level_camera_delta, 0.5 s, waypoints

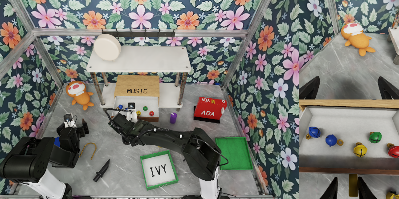R -77 736 472, -2 64 77, 100 1 2, 33. L -399 784 497, -31 24 92, 95 7 31, 95. Camera 883, 1 76 65, 100 -1 0

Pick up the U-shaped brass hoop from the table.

R505495484497500497501 L494499503500506500500
